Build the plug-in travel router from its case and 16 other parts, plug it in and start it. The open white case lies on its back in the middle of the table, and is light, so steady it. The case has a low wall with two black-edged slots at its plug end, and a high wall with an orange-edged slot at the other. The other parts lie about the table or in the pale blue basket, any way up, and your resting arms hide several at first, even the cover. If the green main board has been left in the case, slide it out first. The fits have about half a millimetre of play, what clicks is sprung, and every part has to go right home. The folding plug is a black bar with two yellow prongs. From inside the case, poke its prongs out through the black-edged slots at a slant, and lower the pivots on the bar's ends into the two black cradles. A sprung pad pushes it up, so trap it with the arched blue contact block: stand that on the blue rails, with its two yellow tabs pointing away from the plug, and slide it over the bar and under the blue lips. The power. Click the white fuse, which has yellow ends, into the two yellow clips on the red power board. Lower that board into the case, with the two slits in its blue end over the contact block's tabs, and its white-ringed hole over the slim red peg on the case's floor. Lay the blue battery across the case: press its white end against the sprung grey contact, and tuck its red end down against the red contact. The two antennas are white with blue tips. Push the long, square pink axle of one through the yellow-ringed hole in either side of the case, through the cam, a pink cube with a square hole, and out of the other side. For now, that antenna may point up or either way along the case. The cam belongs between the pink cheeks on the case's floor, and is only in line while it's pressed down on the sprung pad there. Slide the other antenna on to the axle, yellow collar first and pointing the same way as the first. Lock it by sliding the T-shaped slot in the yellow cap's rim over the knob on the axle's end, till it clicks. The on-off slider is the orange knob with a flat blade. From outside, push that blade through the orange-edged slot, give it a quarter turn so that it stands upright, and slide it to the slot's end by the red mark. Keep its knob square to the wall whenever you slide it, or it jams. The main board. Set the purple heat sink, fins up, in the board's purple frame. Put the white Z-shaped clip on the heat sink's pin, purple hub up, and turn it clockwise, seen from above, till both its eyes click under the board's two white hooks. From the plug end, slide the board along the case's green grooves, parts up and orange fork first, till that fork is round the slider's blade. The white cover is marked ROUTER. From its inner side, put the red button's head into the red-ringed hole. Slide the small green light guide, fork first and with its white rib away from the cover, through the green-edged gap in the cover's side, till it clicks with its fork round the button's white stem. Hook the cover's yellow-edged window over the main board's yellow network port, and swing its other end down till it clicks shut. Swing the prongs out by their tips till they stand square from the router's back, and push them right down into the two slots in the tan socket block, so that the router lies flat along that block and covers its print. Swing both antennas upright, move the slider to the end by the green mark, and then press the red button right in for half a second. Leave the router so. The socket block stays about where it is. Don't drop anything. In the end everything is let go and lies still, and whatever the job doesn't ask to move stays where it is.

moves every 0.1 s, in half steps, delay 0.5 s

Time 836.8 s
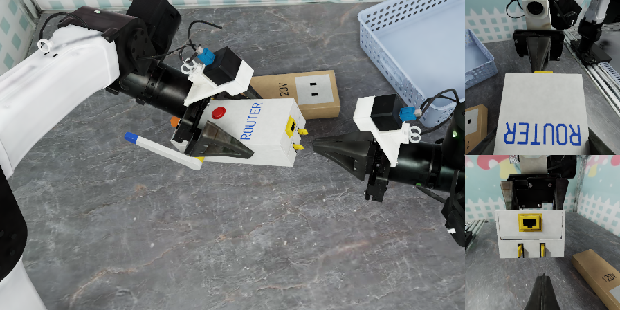C561 R514633322405511531531500595000 L494628325587543474472499404072

R500496500500500498500
R502492502500500496500
R504488502500500494500
R504484504500500492500
R504482506502500492500
R502480506502500492500
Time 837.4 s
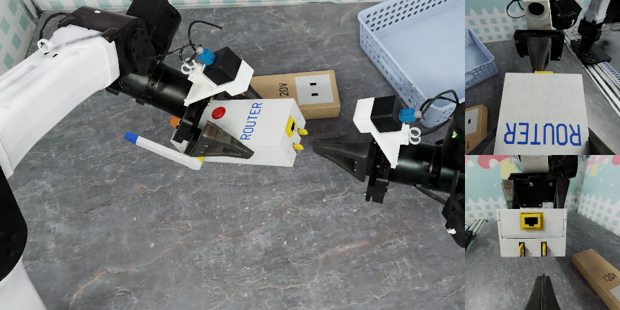C561 R514633322405511530531500595000 L494628325587543474472499404072

R502484506499500490500
R498486506497500490500
R496486506497500490500
R494488506495500488500
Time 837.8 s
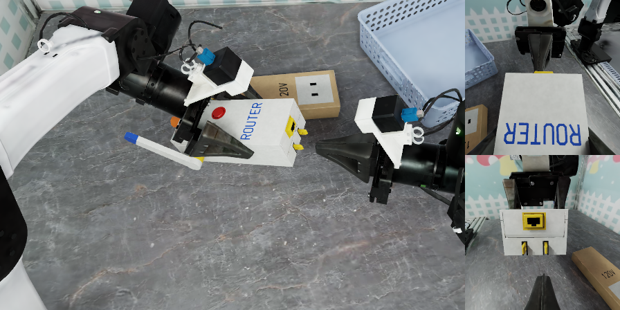C561 R515632321406514530531500595000 L494628325587543474472499404072

R494490508495502488500
R495488510497502486500
R492488508497502486500
R490488507497502486500
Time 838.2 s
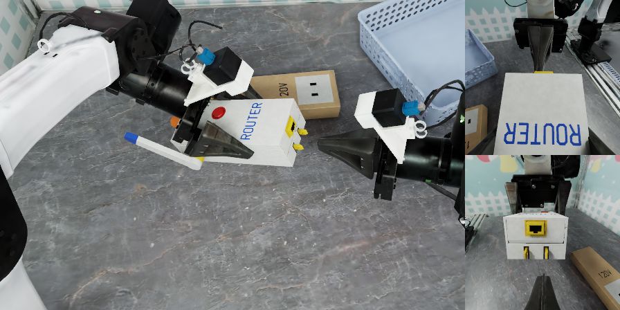C561 R515630321406518530530498595000 L494628325587543474472499404072

R490488507495502486500
R492488506495502486500
R492486506495502484500
R492484506497502484500
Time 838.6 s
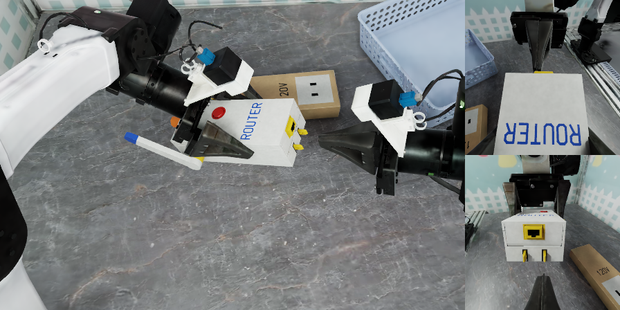C561 R515628321407523529530499595000 L494628325587543474472499404072

R492484504497502484500
R492484504497502484500
R492486504495502482500
R490486505495502482500
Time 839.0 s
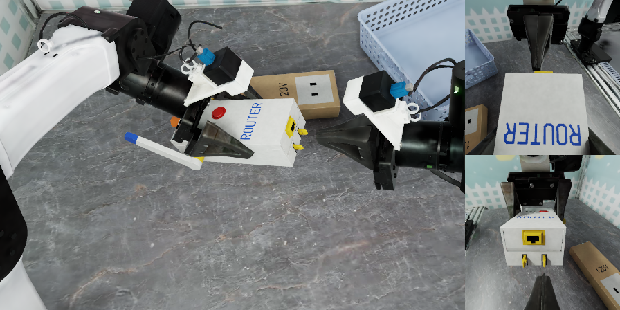C561 R514626322409529529530499595000 L494628325587543474472499404072

R490488505495502484500
R486500505495502486500
R482508507495502488500
R484508509497502490500
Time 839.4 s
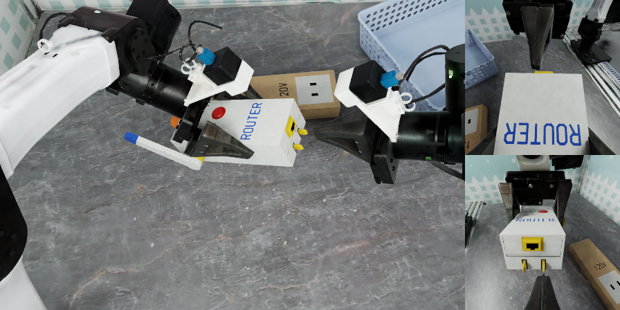C561 R514624322411536528530499595000 L494628325587543474472499404072

R483508513498502494500
R483508517
R481506517
R481502517500502496500
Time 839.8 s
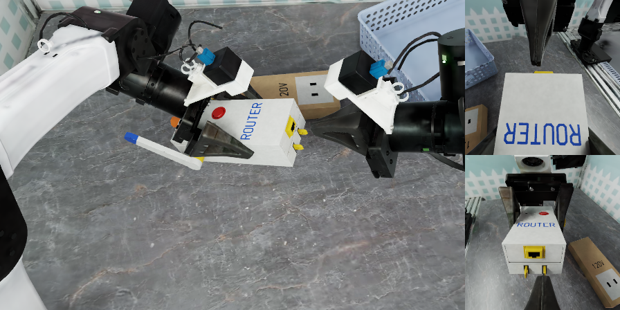C561 R512622322413542528530499595000 L494628325587543474472499404072

R481496517
R483492517
R487496515
R491496515
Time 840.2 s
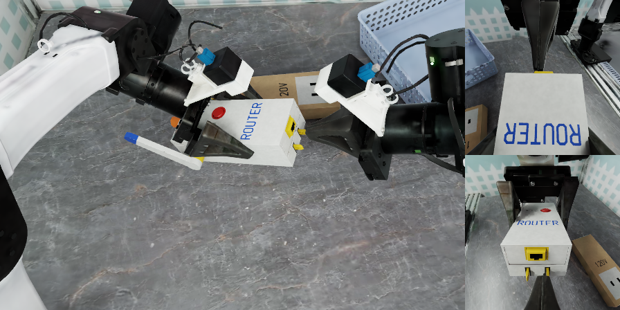C561 R511624322415545527530500595000 L494628325587543474472499404072

R491496515
R491496513
R491494513
R491496511
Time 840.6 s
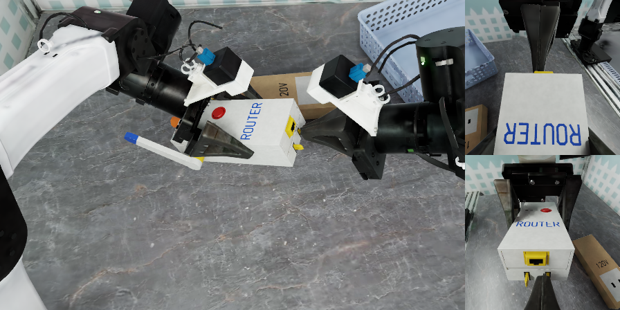C561 R510624322415546527530499595000 L494628325586543474472499404072

R494496506
R498498506
R500498506
R500498506
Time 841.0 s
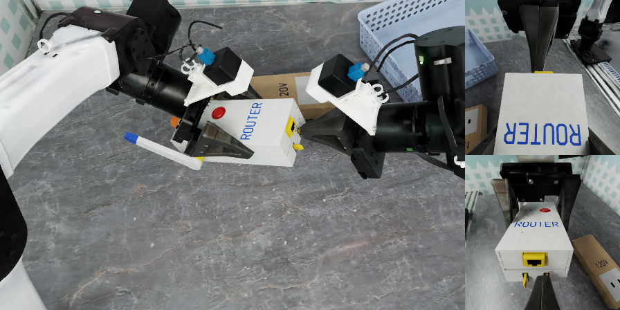C561 R509625323416546527530499595000 L494628325586543474472499404072

R500498504
R500496504
R500496504
R500496504
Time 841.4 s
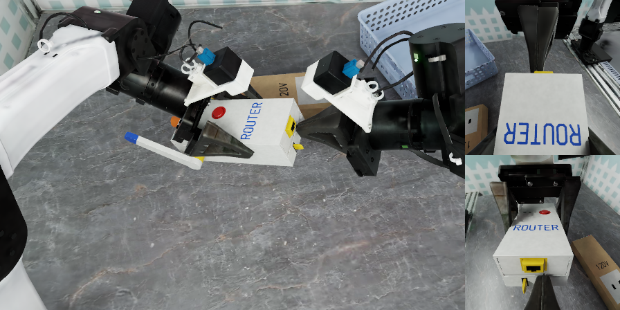C561 R508624323416546527530500595000 L494628325586543474472500404072

R500496504
R500496504
R500496502
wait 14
R500506494
R502508492 L502498504
R502508492 L502498504
R504508492 L502498504
R504510494 L502498504
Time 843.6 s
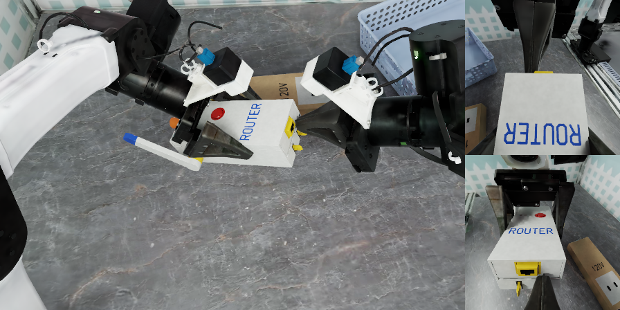C561 R508623325416545529531497595000 L494628325586543474472498404072

R504510494 L502498504
R506512494 L502496504
R506514494 L502496502
R506516492 L500496502
R505518490 L500494502
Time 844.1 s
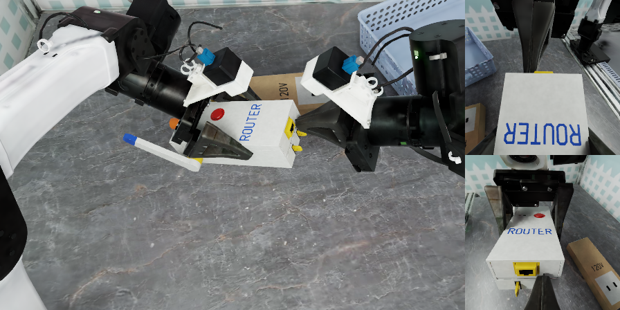C561 R508623325416545529531497595000 L494628325586543474472498404072

R503520490494498498500 L502494502
R501522488494498498500 L502492502500500496490
R499524486494496498500 L502492502
R499526486492498498500 L502490502
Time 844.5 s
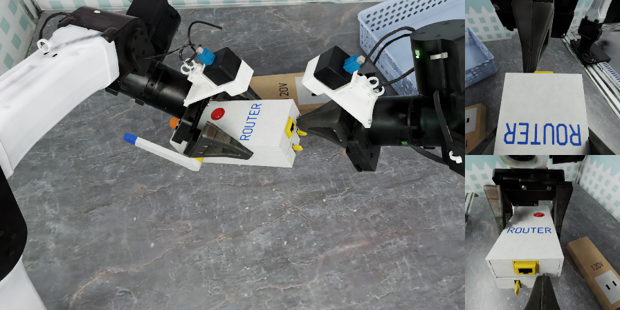C561 R509623325416546529532497595000 L494628325586543474472498404072

R499528488492498498500 L502490502
R501526488492498496500 L502492502
R501526490494498496500 L502492502
R501526490492498498500 L500490502
R501526490492498498500 L500492502
R501524490494498498500 L502492502
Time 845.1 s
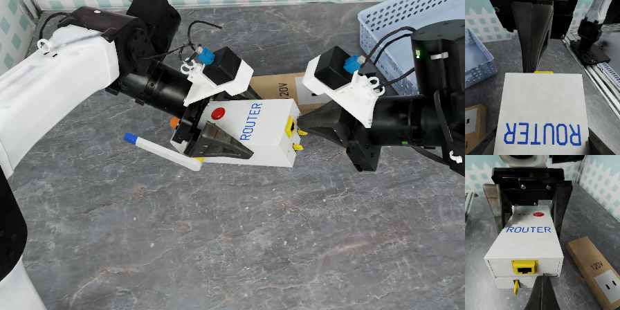C561 R509624325416546529532497595000 L494628325587543474472498404072

R500516492 L502492504
R498508496 L502492504
R498504498 L500492502
hold
hold
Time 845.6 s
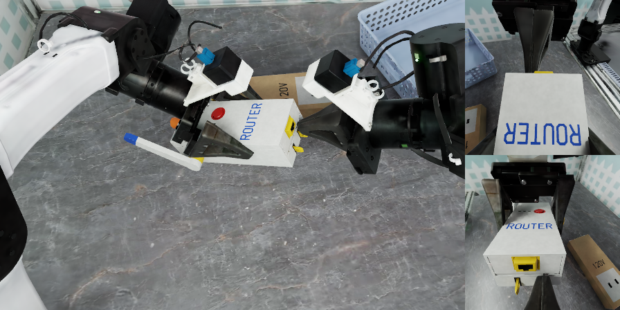C561 R509625324416547529532499595000 L494627325587543474472498404072

hold
R502502500
R504504500500500504500
R506508500502498508500
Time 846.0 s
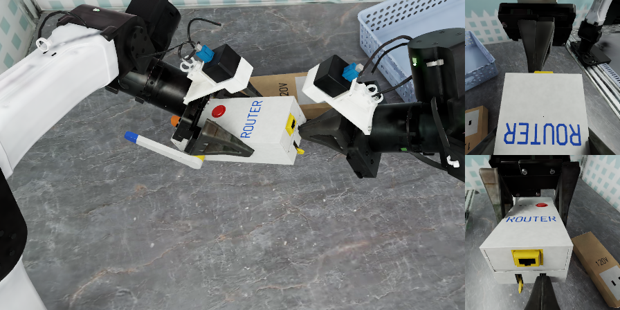C561 R509627324417547528532500595000 L494627325587542474472499404072

R508512498503498512500
R508512498503498514500
R506506498505498516500
R504500498505498518500
R504492506509500520500
R505486510509500520500 L498506500
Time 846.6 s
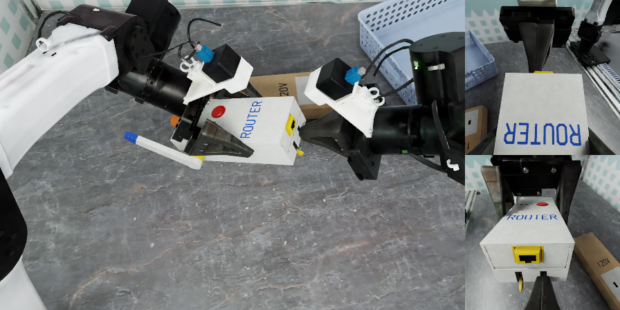C561 R509628323415545527530500595000 L494627325587542474472499404072

R501484512511502519500 L498506500
R499482512509502518500 L498508500
R499482512509502518500 L498506500
R499482514509504518500 L498506500
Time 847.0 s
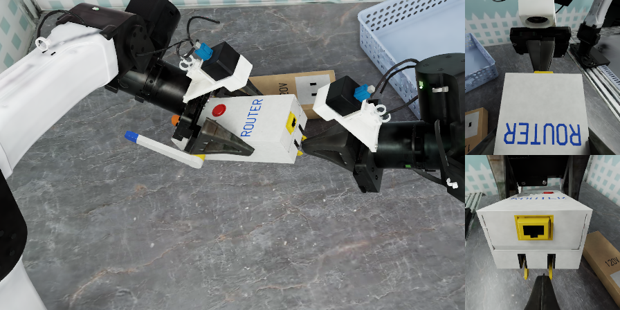C561 R510633321412541525528502596000 L495626325587541474471499404072

R501484514509504516500 L500506500
R501484512509504516500 L500506500
R501482514509504516500 L498506500
R501482514509506514500 L498506500
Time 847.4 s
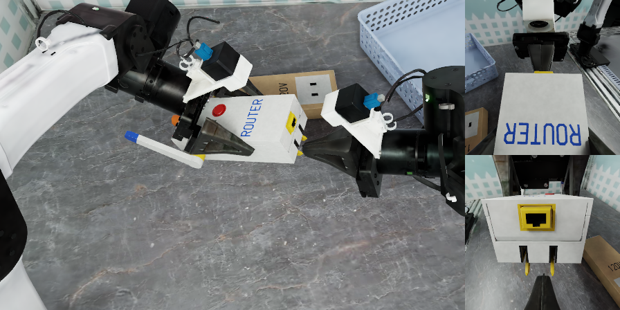C561 R510634321409533525527502596000 L495626325587541474471499404072

R501484514507506514500 L498506500
R497484514507504512500 L498506500
R491486513507504512500 L498506500
R489488513507504512500 L500506500
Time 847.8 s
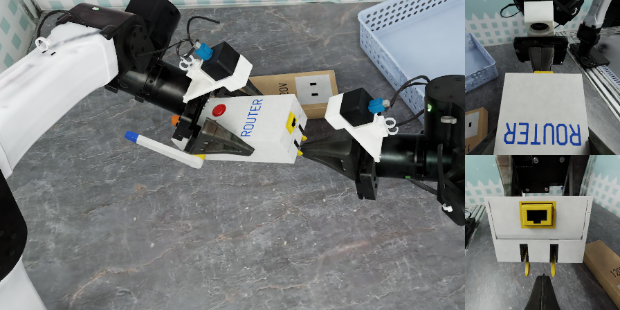C561 R510634321407527525527502596000 L495626325587541474471499404072

R489490513507504510500 L500506500
R485488513507504510500 L498504500
R485488515507504510500
R487488515506506508500
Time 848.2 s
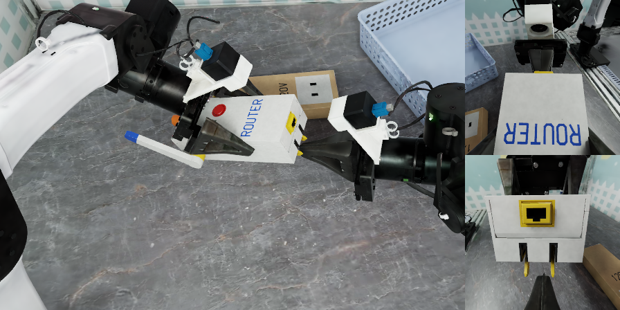C561 R509635321406522526527502596000 L494626325587541474471499404072

R491488515504506508500
R495486514504508506500
R499486514504508504500
R501488514504508502500
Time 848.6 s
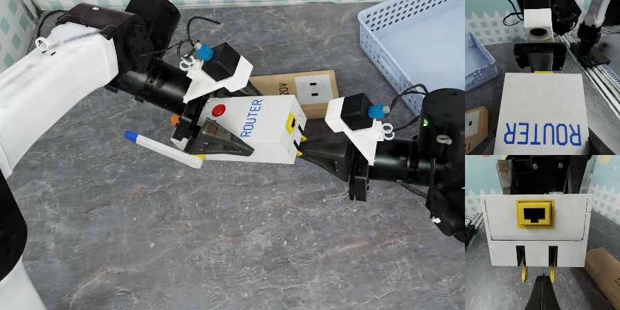C561 R507636322405518526526502596000 L494626325587542474472499404072

R503490514502508502500
R503492514502508502500
R503492512502508502500
R500494508502506500500
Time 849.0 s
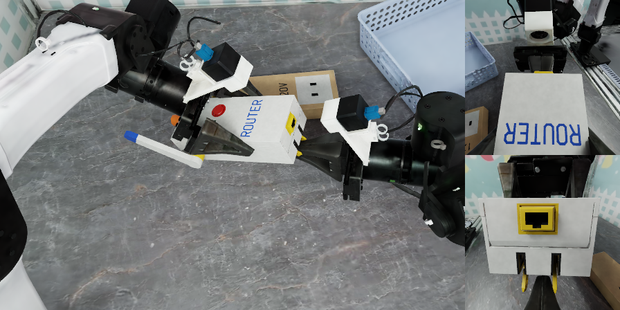C561 R506636322404515525525501597000 L494626325587542474472499404072

R500496506
R502496506
R502496504
R502496504
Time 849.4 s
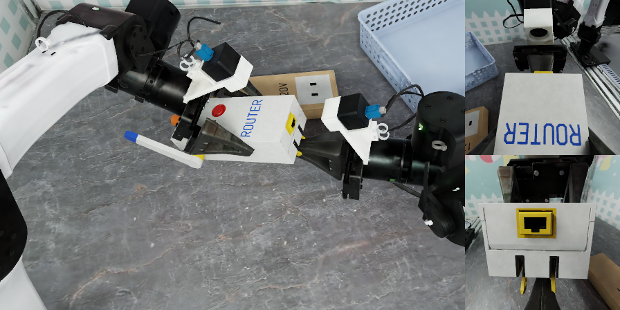C561 R506635323404514526526501596000 L494626325587542474472499404072

R502496504
R502496504
R502496502
R500496502
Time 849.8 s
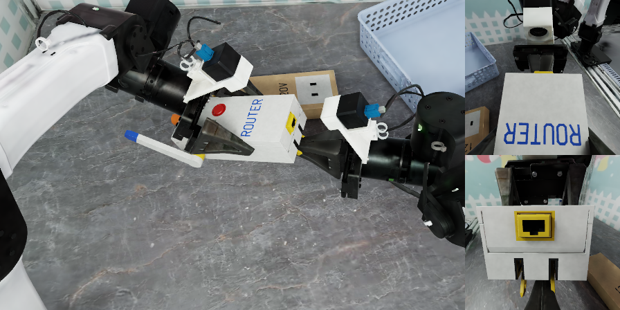C561 R506635323405514527528501596000 L494626326587542474472500404072

R500496502
R500496502
R500496502
hold
R506496500
R510496499
R520494493
R529496488
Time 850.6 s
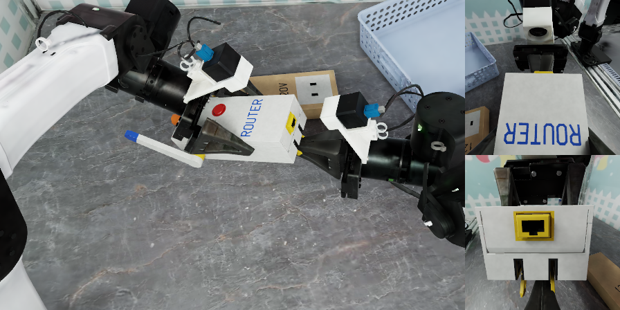C561 R506635323405515528528501596000 L494626326587542474472500404072

R537496484
R537498482
R527502483
R521506483496496500500
R515510479494492498500 L502498504
R511508483494492498500 L504498506506500498490
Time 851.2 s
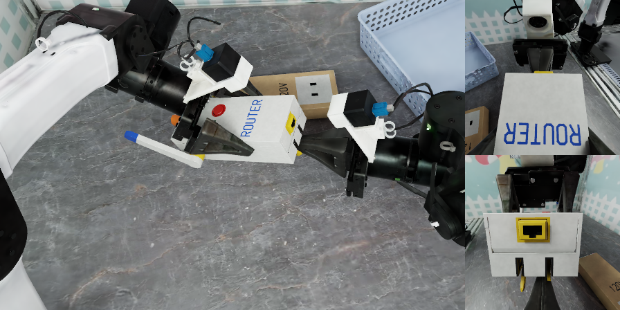C561 R508633323405514529530500596000 L494626325587542474472500404072

R507504488494490500500 L504498506506500498490
R497504488494488500500 L502498506506500498490
R489502491496486500500 L502496506
R485500491498486500500 L502498504
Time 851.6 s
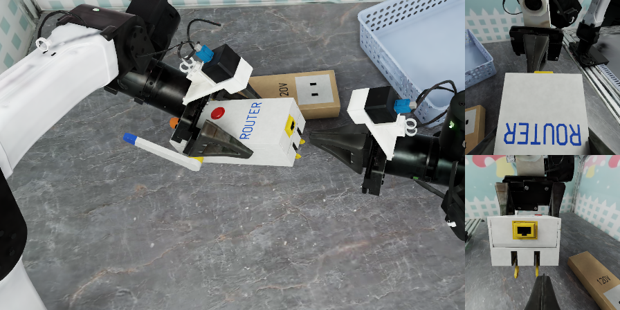C561 R513630324406513533533498594000 L494626325587542473472497404072

R483502491498486502500
R487508489496488500500
R487510489496488500500
R487508487496488500500
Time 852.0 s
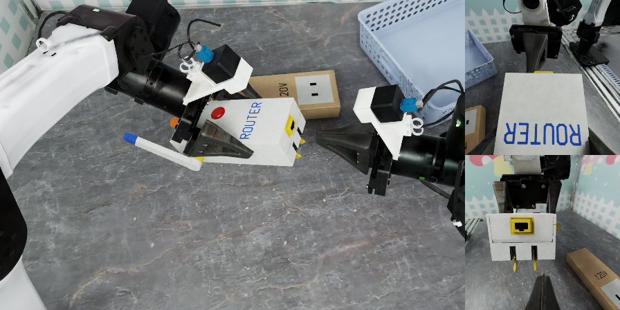C561 R515630324407514534534499594000 L494627325587542473472498404072

R489508489496488500500
R489508489496488500500
R489508489496488500500
R489508489496490500500
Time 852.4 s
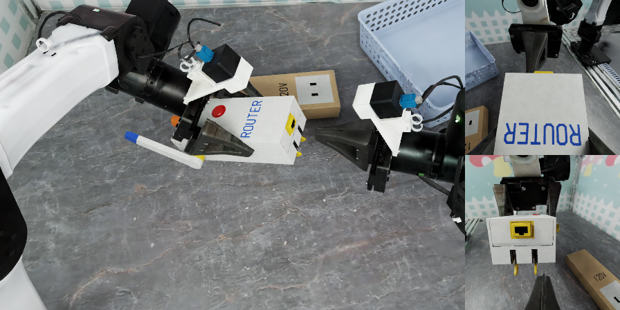C561 R514630325407514534534499594000 L494627325587542474472500404072

R493508490498492500500
R496504492
hold
hold
hold
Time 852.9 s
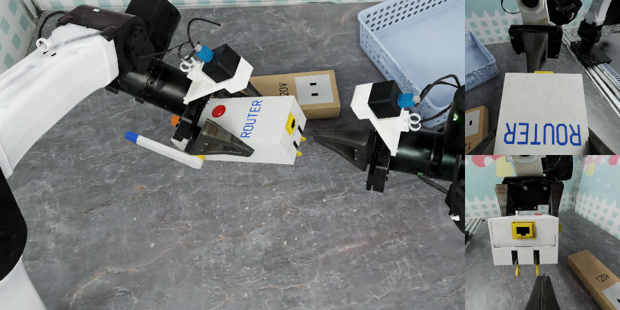C561 R514630324406514531532500595000 L494627325587542474472500404072

hold
hold
hold
hold
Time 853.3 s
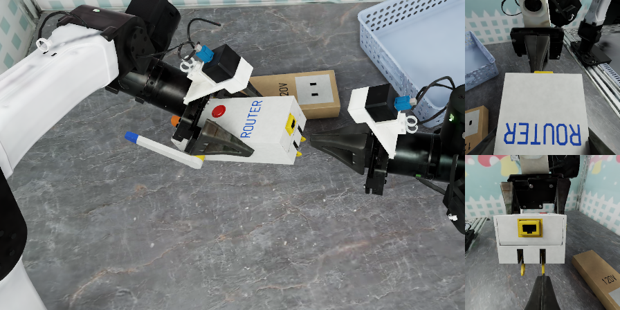C561 R513631323405514528529500596000 L494627325587542474472500404072

hold
R500502502
R498502502
R494506504
R490508505
R488510507
R489508511
R489506513
R487504513
R487500515
R485498515502506502500
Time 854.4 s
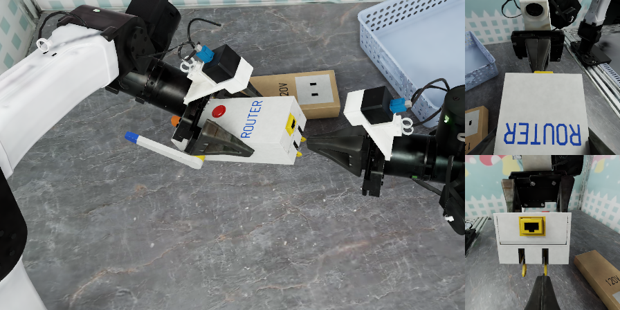C561 R511632322405515527527501596000 L494627325587542474472500404072

R487498517500506502500
R487498517500506502500
R491498517500506502500
R493498514500506502500
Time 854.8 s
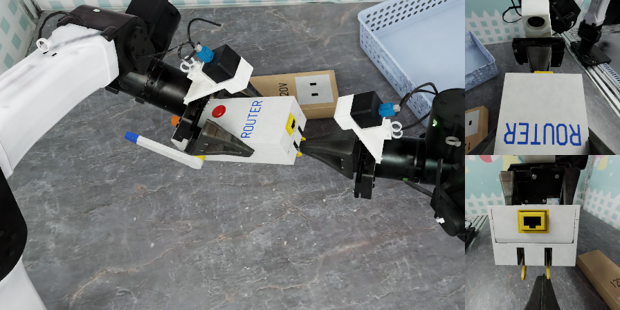C561 R509634323405515526527501596000 L494627325587542474472500404072

R499496514500506502500
R501494514500506502500
R509492514500508502500
R517492513500508502500
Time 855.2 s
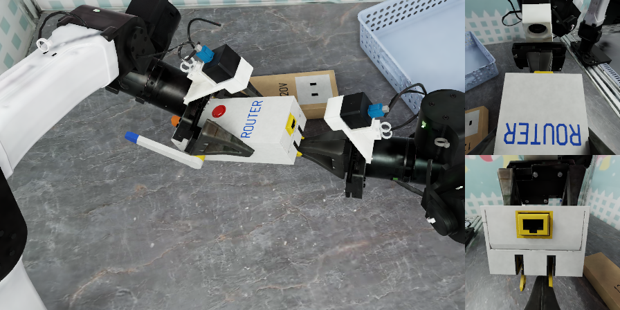C561 R506635323404515526526500597000 L494627325587542474472500404072

R525490511500508502500
R528490506500506502500
R532488504500508502500
R534488500500508500500
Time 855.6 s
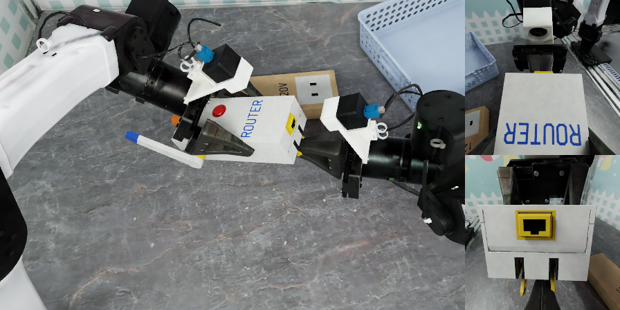C561 R506635323404515525526500597000 L494627326587542474472500404072

R528492499498506500500 L498498496
R528494499498506500500
R528500497498506500500
R530500496498506500500
R524500497498506498500
R518498499
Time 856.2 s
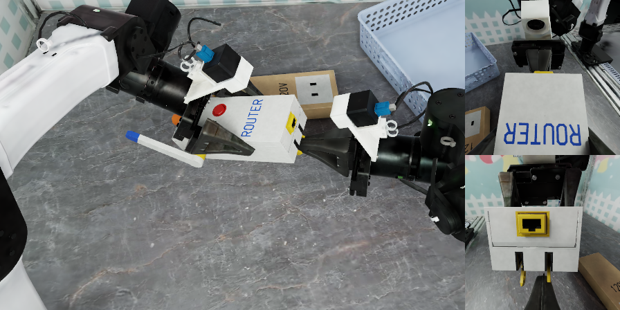C561 R508634323404514526526500596000 L495627326587542475472501404072

R512500497
R510502497
R510500497 L500500504
R510500497 L500500504
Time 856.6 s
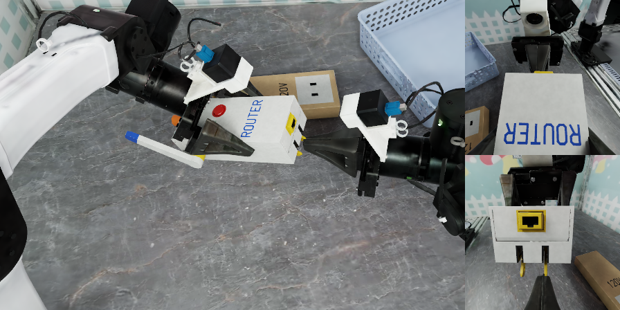C561 R511633323405514527527500596000 L494627325587542474472500404072

R510500497 L500500504
R506504500 L500500504
R504504500 L502500504
L502500504
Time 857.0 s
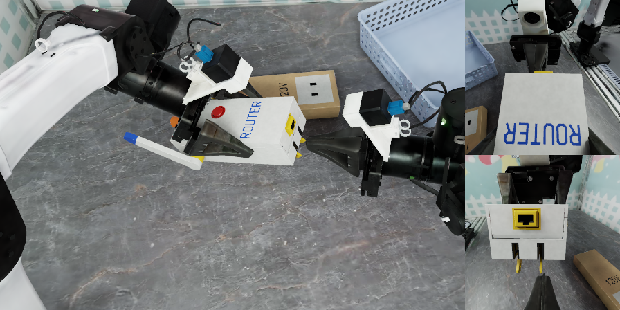C561 R512633323405514527528500596000 L494626325587542474472499404072

hold
hold
hold
hold
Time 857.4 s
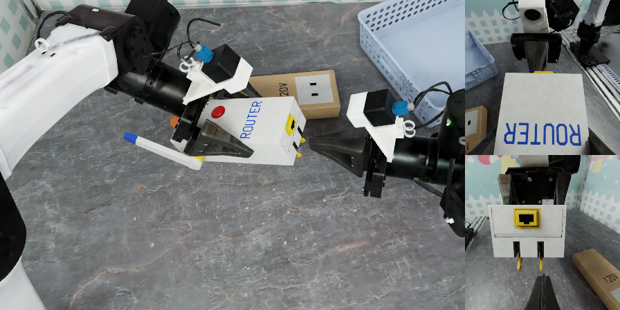C561 R513633323405514528529500596000 L494626325587542474472499404072

R500500500500500502540
R500500500500500502540
R498500500502500502531
R498498502502500502508
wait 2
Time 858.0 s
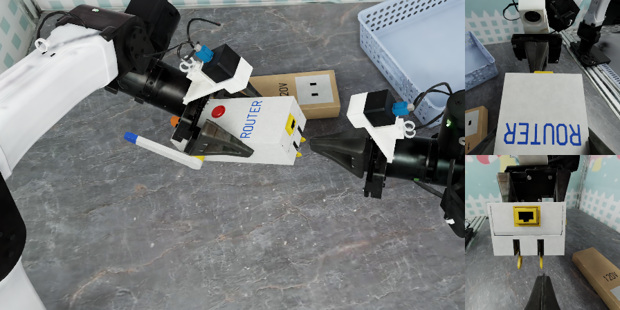C561 R513633323405515529529501596007 L494626325587542474472499404072

hold
R498506500
R496506498
R496506496496498498500
